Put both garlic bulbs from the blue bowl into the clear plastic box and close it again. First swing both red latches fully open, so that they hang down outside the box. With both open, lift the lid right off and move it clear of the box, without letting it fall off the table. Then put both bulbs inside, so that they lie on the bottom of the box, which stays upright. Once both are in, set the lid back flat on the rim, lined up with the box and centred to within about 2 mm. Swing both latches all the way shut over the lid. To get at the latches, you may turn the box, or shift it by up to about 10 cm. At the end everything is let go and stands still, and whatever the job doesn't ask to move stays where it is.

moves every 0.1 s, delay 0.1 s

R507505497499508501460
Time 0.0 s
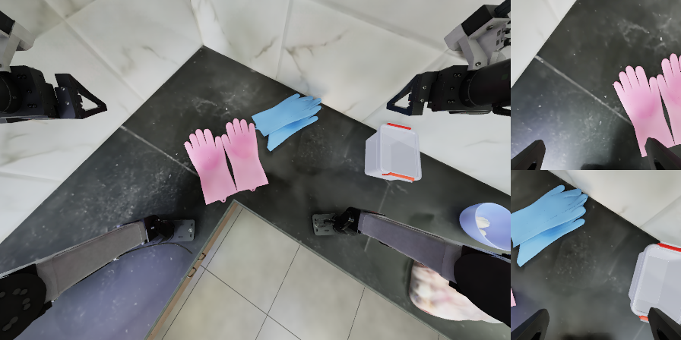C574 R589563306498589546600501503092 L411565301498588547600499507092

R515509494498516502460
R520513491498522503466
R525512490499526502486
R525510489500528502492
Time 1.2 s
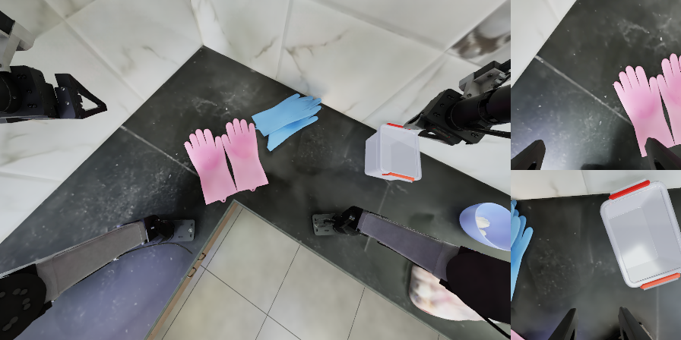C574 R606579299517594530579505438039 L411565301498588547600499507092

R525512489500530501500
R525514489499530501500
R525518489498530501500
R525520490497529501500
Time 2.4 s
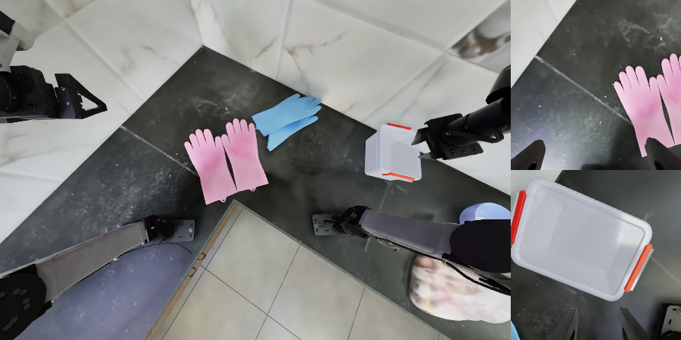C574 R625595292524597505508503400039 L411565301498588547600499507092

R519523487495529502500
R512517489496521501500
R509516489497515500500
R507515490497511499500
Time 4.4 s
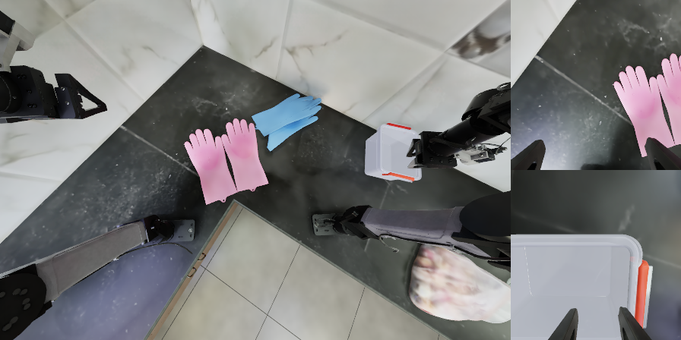C574 R634609288522597494476500403039 L411565301498588547600499507092

R498501496
R497501497
R497500497
R497500498
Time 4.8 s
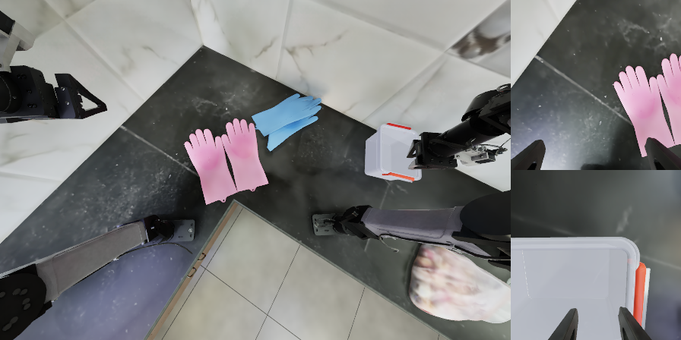C574 R634609288522597493475499403039 L411565301498588547600499507092

R498500498
hold
hold
hold
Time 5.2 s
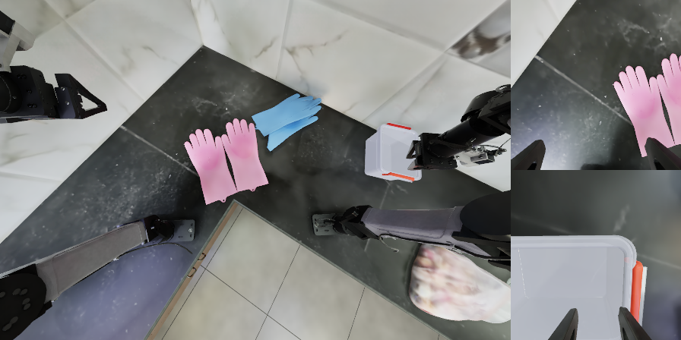C574 R633610287521597492475498403039 L411565301498588547600499507092

hold
R501505498
R502510495
R503512496
R505510502502499498500
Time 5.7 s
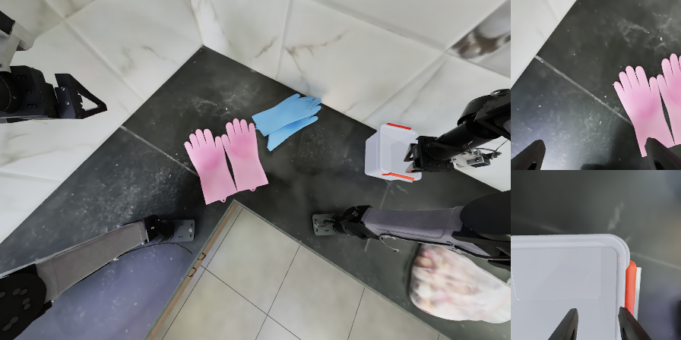C574 R632613284518598489474494404039 L411565301498588547600499507092

R507507508504498496500
R507506509504498496500
R505508508503498497500
R503510508503499499500
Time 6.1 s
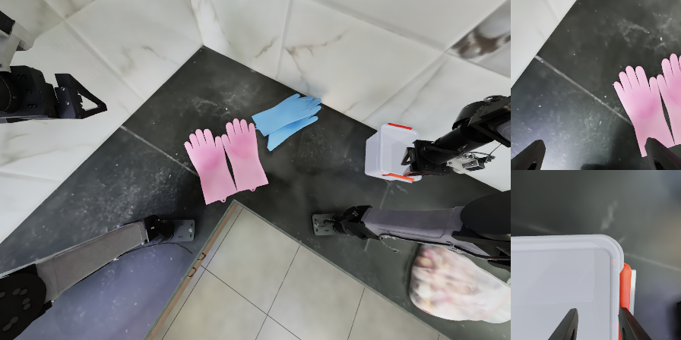C574 R632614283519597487475492404039 L411565301498588547600499507092

R502511509503499500500
R500513508503498501500
R498515507503498502500
R498516508503498502500
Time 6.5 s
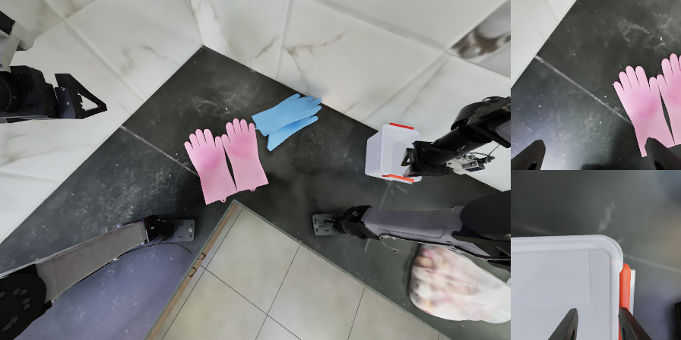C574 R632614282519597486475491404039 L411565301498588547600499507092

R498515508503498502500
R498515508503498503500
R498515508503498503500
R498515508503498503500
R498515508503499503500
R498515508503498503500
R498515508503498503500
R498515508503498503500
R494515499503498503500
R490514490504498503500
R489515489506498502500
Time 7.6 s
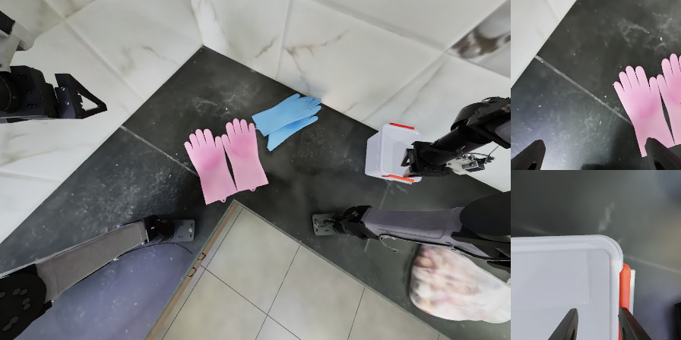C574 R632614281521597488475494403039 L411565301498588547600499507092

R490515491507498502500
R488519493510498503511
R487522494514498503511
R486524495518498503511
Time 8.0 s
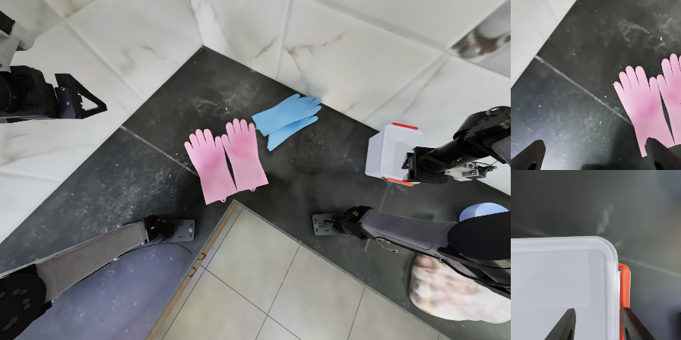C574 R632615279526597500474507404049 L411565301498588547600499507092

R484524494517497503505
R482527492515496504506
R481528492513496505500
R481527492507496507500
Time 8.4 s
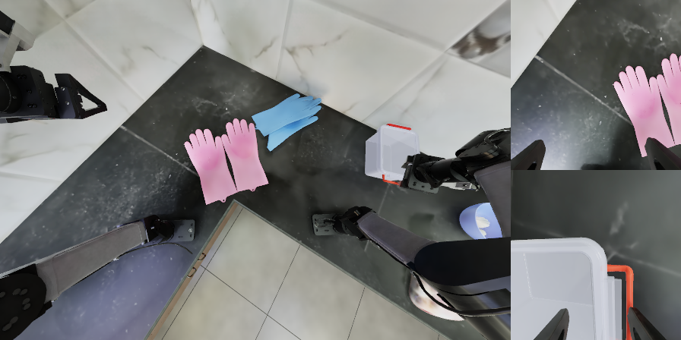C574 R631617278532592522474531409057 L411565301498588547600499507092

R480527493506496507505
R480527493505496507505
R479528493507496507500
R479526494504496508500
